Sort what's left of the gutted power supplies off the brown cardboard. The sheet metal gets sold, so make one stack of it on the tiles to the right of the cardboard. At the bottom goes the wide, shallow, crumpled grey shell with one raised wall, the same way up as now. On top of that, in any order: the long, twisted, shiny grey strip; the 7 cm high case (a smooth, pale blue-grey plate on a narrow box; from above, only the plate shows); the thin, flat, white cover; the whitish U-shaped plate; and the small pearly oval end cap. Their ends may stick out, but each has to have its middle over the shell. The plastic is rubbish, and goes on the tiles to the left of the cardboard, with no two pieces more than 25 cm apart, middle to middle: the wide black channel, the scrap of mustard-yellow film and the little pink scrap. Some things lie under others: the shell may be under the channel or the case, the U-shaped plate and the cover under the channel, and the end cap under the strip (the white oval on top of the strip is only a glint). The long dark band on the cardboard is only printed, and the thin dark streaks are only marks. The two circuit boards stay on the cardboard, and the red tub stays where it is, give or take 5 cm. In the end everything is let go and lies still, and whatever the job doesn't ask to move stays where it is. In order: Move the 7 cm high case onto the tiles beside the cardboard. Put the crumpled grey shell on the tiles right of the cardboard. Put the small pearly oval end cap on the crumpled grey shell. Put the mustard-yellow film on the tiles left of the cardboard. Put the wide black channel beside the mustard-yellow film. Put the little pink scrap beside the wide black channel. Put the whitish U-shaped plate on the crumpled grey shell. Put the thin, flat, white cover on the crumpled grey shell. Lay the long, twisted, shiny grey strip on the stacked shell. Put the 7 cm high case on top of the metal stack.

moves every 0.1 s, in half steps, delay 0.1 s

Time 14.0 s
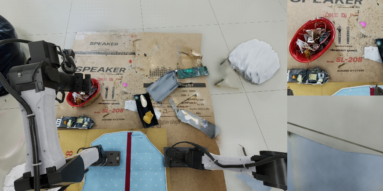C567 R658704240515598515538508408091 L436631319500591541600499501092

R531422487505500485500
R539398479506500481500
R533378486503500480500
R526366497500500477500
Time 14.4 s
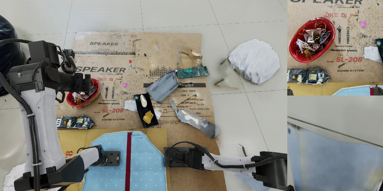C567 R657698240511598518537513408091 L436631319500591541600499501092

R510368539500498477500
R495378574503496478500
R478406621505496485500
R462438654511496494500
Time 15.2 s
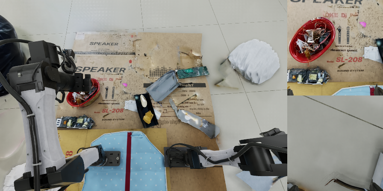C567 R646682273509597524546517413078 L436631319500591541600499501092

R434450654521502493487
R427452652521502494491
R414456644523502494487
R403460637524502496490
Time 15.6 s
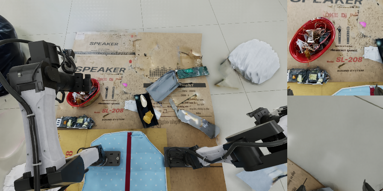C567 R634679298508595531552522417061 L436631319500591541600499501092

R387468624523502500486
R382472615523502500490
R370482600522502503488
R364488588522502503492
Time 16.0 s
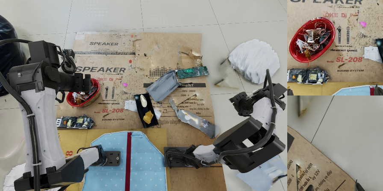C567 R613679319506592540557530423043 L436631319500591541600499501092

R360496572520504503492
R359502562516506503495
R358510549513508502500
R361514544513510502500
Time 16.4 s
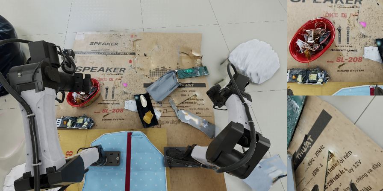C567 R587683332499588547561538431033 L436631319500591541600499501092

R362512537513512500500
R364508536514514497500
R377500536516516496500
R391500535516520496500
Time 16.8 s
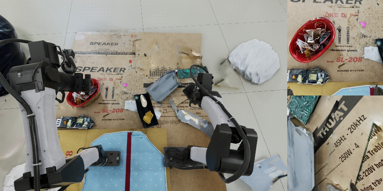C567 R559688338496586550565541436033 L436631319500591541600499501092

R424500532514522497500
R446500528512520498500
R481492524512520498500
R499486520512516498500
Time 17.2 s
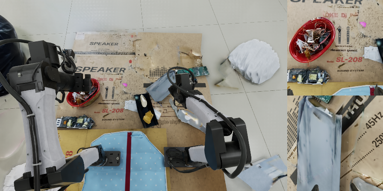C567 R544691341497585553563543435033 L436631319500591541600499501092

R506480517510512498500
R505482515510508498500
R503482514510506498500
R503482514508506497500
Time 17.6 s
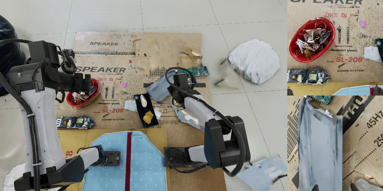C567 R543691342499584555561544434033 L436631319500591541600499501092

R503486509506504498500
R501486508506502498500
R501486508
R498488507
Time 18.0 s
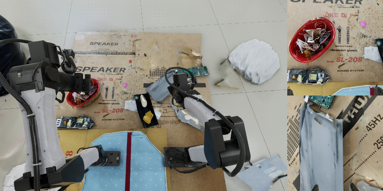C567 R544690343502583556560544433033 L436631319500591541600499501092

R498488507
R496488508
R498488505
R498490505
R498490505
R498490505
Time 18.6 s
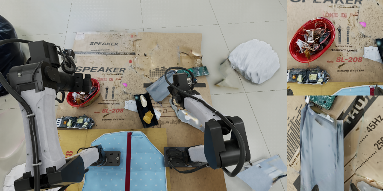C567 R544690343502583556560544433033 L436631319500591541600499501092

R498492505
R499494504
hold
hold
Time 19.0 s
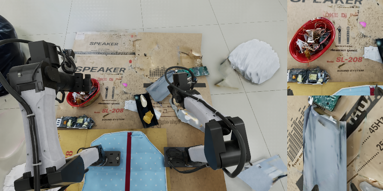C567 R544689344502582557560545434033 L436631319500591541600499501092

hold
R507526495496500499500
R514550493491498499500
R519578493487496498500
R521610486480494499500
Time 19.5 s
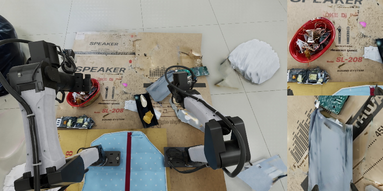C567 R543688346501580561560548436033 L436631319500591541600499501092

R519612487480496499500
R511598490485496499500
R504578492489496498500
R504572488487498498500
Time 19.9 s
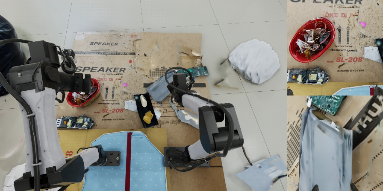C567 R544697350500579561561548437033 L436631319500591541600499501092

R506562481487498498500
R507548483489498500500
R507544478489498498500
R508542476489498498500
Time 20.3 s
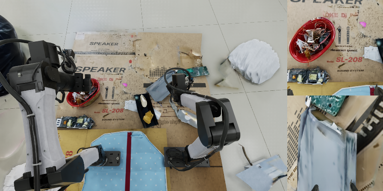C567 R544700352500579562561549437033 L436631319500591541600499501092

R508544474487498498467
R508544474487498498467
R507544472487498498490
R509544471487498498500
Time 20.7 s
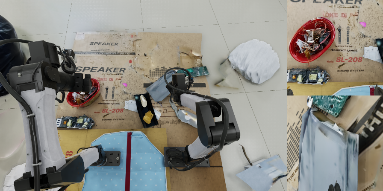C567 R544700353500579562561549438000 L436631319500591541600499501092

R508540474487498498500
R507524485491500499500
R504494488503500508500
R505476483508500516500
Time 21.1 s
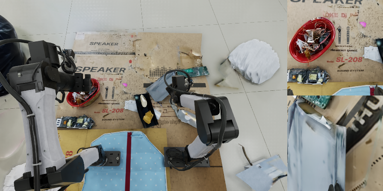C567 R544704350499581559561547437000 L436631319500591541600499501092

R504434492518500521500
R498390511530500523500
R493384517526500518500
R492402507513502512500
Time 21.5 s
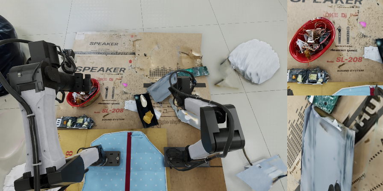C567 R545696349493576565558556441000 L436631319500591541600499501092

R494440502505502509500
R493446517511502507500
R495450521513502506500
R497452520513504506500
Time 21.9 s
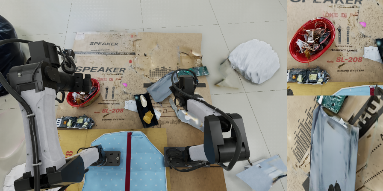C567 R545692347491576564557557440000 L436631319500591541600499501092

R497452522513504506500
R497454522512504504500
R498462518510502503500
R499480509
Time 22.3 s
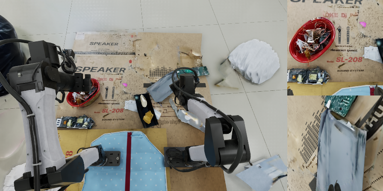C567 R545688349490573567555560442000 L436631319500591541600499501092

R499494503
hold
hold
hold
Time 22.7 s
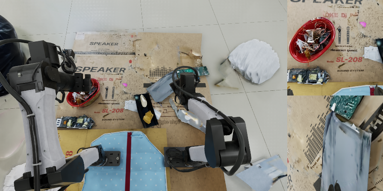C567 R545687350490573568554561443000 L436631319500591541600499501092

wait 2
R504508494495502498514
R511516490489504493512
R518534479481504490521
R522546473476506485513
R521568471473506484509
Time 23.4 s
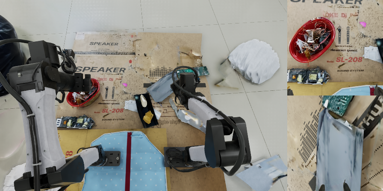C567 R545689347492577563555556438021 L436631319500591541600499501092

R516586473472504487500
R507582485479502489500
R502568495487502492500
R500552506495502493500
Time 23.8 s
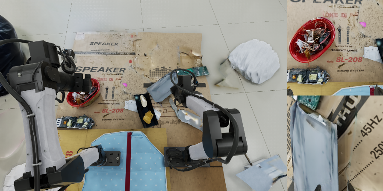C567 R547698344496584553556546431027 L436631319500591541600499501092

R499546509
R497542510498500494500
R494540513499500496500
R494530506
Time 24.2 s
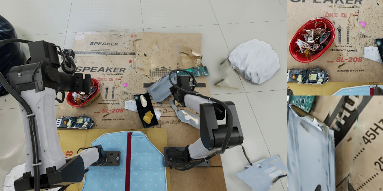C567 R548703347497584554555546431027 L436631319500591541600499501092

R494524500
R495518498
R495518498
R497518497
R497518497
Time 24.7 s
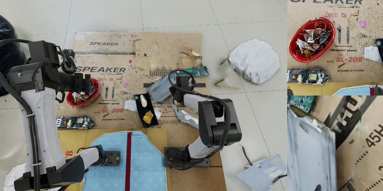C567 R547704348497584554555547431027 L436631319500591541600499501092

R499516496
R499510498
R499506498
hold
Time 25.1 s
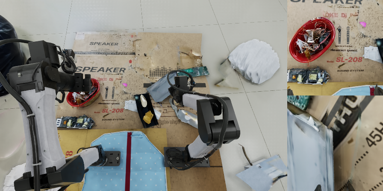C567 R547706348498584554556545431027 L436631319500591541600499501092

hold
hold
hold
R499502498500500500473
R499502498500500500473
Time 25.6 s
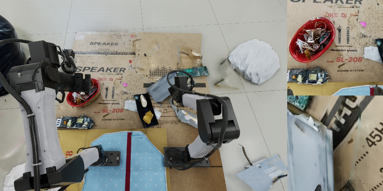C567 R546706348498584555556546431008 L436631319500591541600499501092

R502504495498500501492
R508518480492500496494
R506518481492500496494
R507518478492500496494
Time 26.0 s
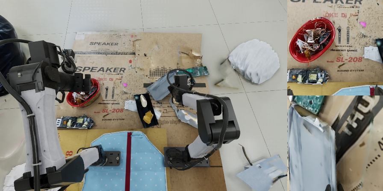C567 R546704350498582557555549433005 L436631319500591541600499501092

R508518480492500496494
R508518480492500496494
R507518478492500496494
R507518478492500496494
R508518480492500496495
R507518478492500496494
R507518478492500496495
R508518480492500496494
R507520478492500496495
R507518478492500496494
R507518478492500496495
R508518480492500496495
R508518480492500496495
R507516472494500502495
R507514466496500508495
R507504468502500512495
R503498467505496515496
R504480475509496514500
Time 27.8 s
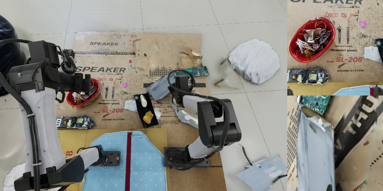C567 R545702350495579562553554435003 L436631319500591541600499501092

R502456489513498512500
R498430501517498511500
R495404510519498510498
R496408501512498509498
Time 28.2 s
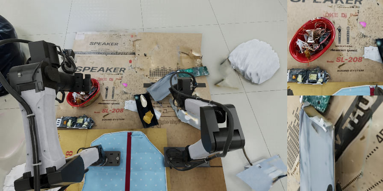C567 R546699348492577564552558437002 L436631319500591541600499501092

R497420497505500509498
R496434508509500507498
R496442518513500508498
R495450521513500508498
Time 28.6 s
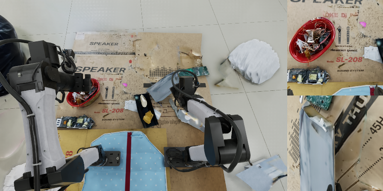C567 R546693344492579561552556435002 L436631319500591541600499501092

R496454518513500506498
R496454518513498506498
R496454518513498506498
R495460517513498506498
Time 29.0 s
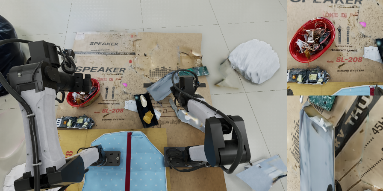C567 R545691345491578562551557436002 L436631319500591541600499501092

R500476511508500504498
R501492504
R503498503
R503498503
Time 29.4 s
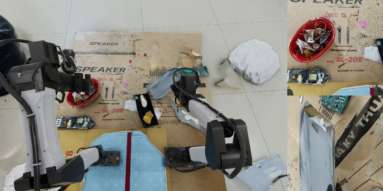C567 R545688347489575565551561439002 L436631319500591541600499501092

hold
hold
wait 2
R520492497503498501498
R542484493
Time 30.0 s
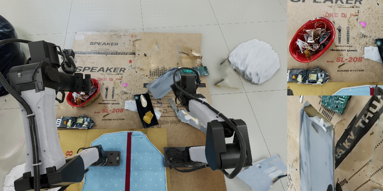C567 R545688347489575565550561438002 L436631319500591541600499501092

R576478481506494498498
R594478470505488496498
R602486459502480493498
R599498449498474494498
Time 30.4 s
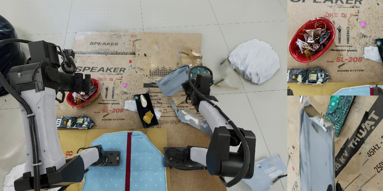C567 R561682346492571569546564439002 L436631319500591541600499501092

R597500452498468494498
R596492461504466492498
R597488469507462491498
R595502468504460494498
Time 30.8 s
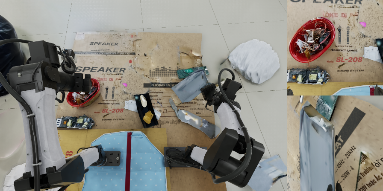C567 R584680338491573568550562440002 L436631319500591541600499501092

R593516464502460495498
R596518465504460494498
R597518467506462494498
R599520468506462494498
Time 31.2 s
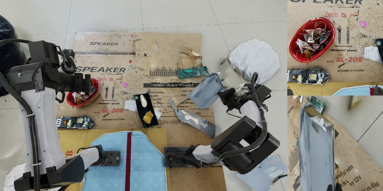C567 R607680330485575565557560444002 L436631319500591541600499501092

R598524466506464494498
R600530466507466495498
R600534466507468495498
R600538466508468497498
